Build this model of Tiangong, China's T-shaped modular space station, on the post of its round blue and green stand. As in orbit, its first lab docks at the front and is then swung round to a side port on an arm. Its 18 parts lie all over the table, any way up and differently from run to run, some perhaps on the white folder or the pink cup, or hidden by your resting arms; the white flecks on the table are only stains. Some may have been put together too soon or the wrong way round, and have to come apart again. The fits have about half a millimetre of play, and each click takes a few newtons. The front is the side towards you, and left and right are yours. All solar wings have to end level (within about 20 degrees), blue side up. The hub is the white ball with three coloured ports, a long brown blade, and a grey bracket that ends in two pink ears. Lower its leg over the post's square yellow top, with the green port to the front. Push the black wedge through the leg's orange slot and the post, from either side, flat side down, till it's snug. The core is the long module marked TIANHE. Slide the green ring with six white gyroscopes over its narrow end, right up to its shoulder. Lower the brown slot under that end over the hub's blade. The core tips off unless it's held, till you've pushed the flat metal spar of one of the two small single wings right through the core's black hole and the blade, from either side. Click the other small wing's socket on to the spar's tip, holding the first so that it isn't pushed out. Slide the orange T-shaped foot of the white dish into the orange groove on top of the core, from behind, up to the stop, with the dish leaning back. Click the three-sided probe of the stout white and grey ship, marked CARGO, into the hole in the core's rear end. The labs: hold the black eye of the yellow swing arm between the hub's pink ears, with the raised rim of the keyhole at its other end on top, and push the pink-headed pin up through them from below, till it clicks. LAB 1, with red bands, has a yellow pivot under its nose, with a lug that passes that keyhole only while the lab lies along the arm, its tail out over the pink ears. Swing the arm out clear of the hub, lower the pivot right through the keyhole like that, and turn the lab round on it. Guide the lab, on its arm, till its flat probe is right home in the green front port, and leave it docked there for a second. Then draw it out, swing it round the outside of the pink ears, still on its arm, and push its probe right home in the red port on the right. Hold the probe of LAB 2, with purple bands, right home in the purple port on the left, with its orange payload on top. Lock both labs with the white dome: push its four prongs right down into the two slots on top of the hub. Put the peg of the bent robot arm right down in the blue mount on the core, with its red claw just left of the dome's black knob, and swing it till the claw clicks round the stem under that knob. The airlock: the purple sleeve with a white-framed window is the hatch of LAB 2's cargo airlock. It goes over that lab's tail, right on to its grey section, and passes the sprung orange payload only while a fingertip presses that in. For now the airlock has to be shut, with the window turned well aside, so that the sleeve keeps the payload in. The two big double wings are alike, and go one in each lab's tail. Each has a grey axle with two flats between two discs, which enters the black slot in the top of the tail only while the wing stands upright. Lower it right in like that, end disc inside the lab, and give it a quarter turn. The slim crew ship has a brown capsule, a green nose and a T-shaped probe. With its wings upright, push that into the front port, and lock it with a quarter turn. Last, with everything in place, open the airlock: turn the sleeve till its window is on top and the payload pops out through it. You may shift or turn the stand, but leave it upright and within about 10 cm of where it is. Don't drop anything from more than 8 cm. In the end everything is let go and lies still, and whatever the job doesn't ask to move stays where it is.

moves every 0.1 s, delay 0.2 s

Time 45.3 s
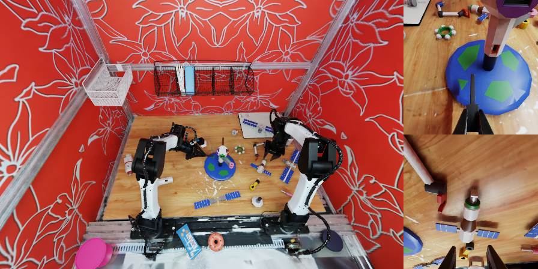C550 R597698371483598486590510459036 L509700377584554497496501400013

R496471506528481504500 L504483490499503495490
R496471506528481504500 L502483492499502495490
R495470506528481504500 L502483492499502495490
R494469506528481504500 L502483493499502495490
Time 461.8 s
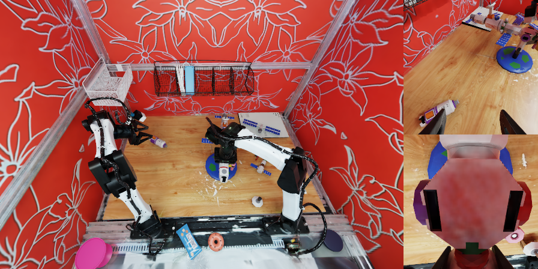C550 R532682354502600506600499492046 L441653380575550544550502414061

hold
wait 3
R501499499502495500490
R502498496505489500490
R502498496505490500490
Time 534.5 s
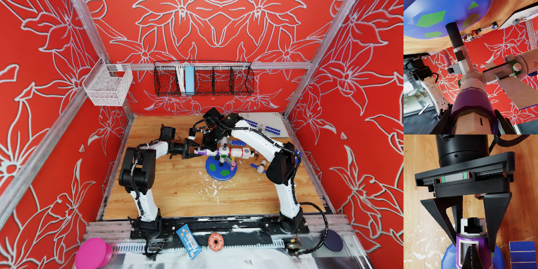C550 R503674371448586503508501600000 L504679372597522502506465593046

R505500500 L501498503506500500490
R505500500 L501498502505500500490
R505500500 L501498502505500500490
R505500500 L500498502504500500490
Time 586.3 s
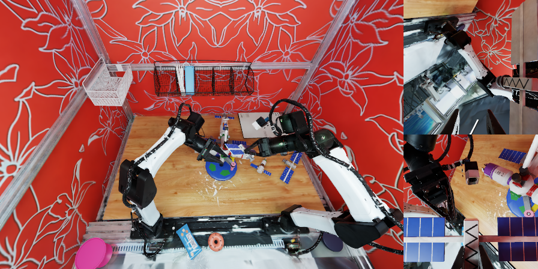C550 R547635339419557516557568547016 L527642335586531459550430552031

R484513475491487501490 L501502501
R487510482492490500490 L501502501
R488510490493492499490
R489510495493494498490
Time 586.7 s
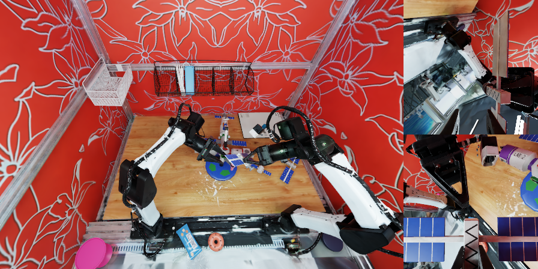C550 R545637331417556505551570549016 L527642335586531459550431552031

R488513497492495497490
R488515499492495496490
R489515500492496495490
R491515501492497495490
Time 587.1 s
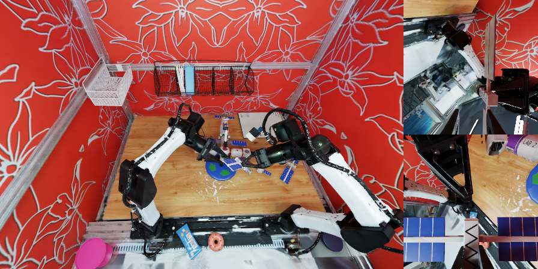C550 R543639328418558500550571549016 L527642335586531459550431552031

R491515502493498495490
R492514502494498495490
R492513502494498495490
R494511503494499496490
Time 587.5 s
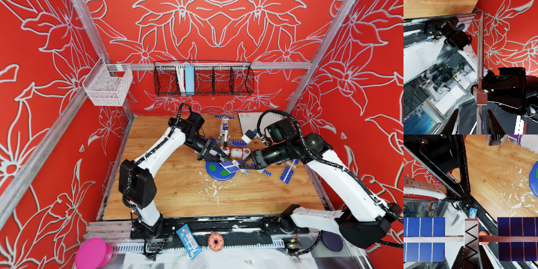C550 R541641327420560495551571548016 L527642335586531459550430552031

R495509504495499497490
R495507503496500498490
R495506503496500498490
R496506503496499498490
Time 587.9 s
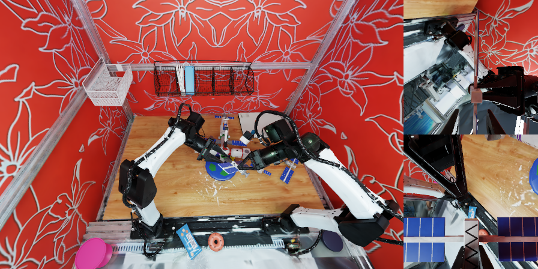C550 R541643327422562493552571547016 L527642335586531459550430552031

R496505503497499498490
R497503502
R499498500
R500496499
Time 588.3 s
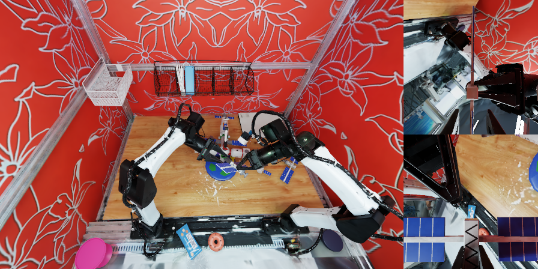C550 R540645328423563491554572545016 L527642336586531460550430552031

R500496499
R500496500
R500497500
R500498500
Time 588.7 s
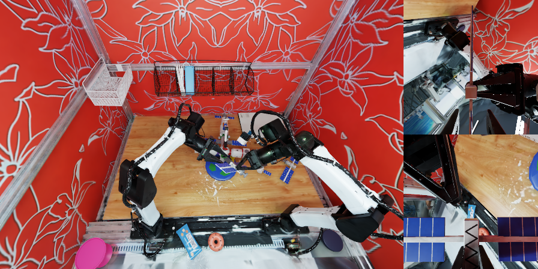C550 R539645328423563490554572544016 L527642336586531460550430552031

hold
hold
L508503495
L515505492500501500500
L517504491
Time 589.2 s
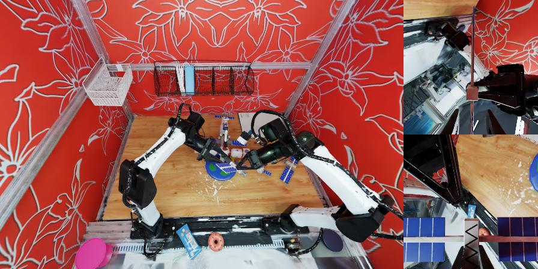C550 R539645328423563491553572545016 L527643336586531460550431552031

L517496491503501498500
L514492493505500497500
L511491494505499497500
L508491495504500497500
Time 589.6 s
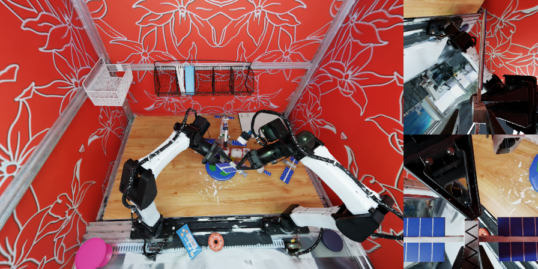C550 R539645328423563491553571545016 L532647333584532457552434554031

L507491496504499497500
L507492496504499497500
L508493494504500497500
L508492494504500497500
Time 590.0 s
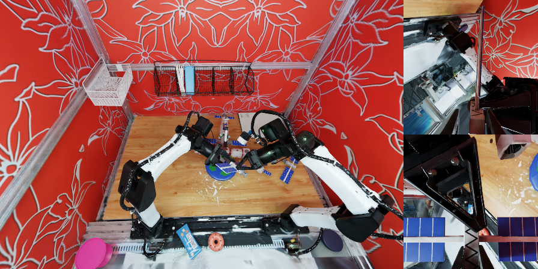C550 R540645328423563491553571545016 L535648332585532458552433553031

L507490496504500497500
L504490497504500497500
L501489498504500497500
L500489498504500497500
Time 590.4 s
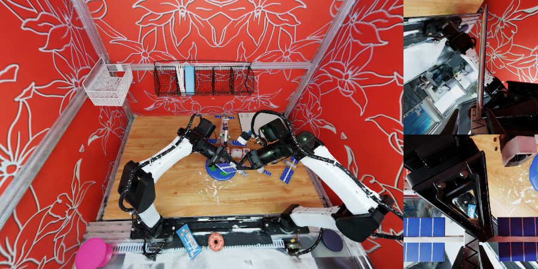C550 R540645328423563491553571545016 L537649331584532457552434553031

L500490498504500497500
L500490498504500497500
L500490497504500497500
L500493498503500498500
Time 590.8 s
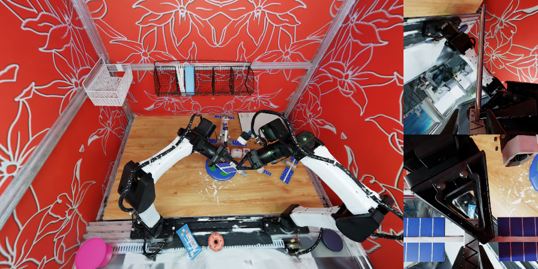C550 R540645328423563491553571545016 L538648331585532458552433553031

L500497499
hold
L500502501
hold
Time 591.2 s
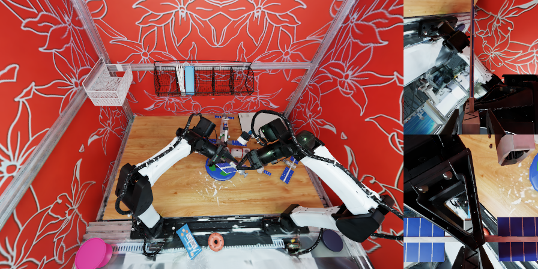C550 R540645328423563491553571545016 L538645330585532459550430551031

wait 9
L500501500499500500468
L500501500499500500468
L500501500499500500485
L500501500499500500485
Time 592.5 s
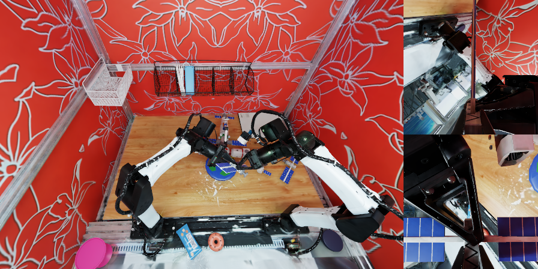C550 R540645328423563491553571545016 L538646330585532459551430551015

L500501500500500500485
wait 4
R499500499500500500514
R499500499500500500514
R499500499500500501512
